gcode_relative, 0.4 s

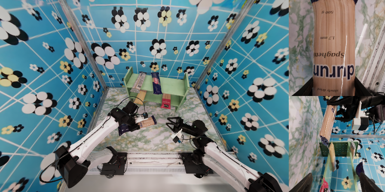R 203 -101 197, 42 90 -7, 7 5 100, 78. L 191 124 170, 11 -37 -92, -94 -33 2, 56. Camera -45 66 794, 64 1 -77, 0 -100 -1

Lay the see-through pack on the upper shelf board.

T1 G91 G1 X-9.1 Y4.5 Z4.2 A1.0 B-0.4 C6.9 S78.0
T2 G91 G1 X19.1 Y-5.0 Z20.2 A-1.6 B-0.3 C-18.1 S37.6
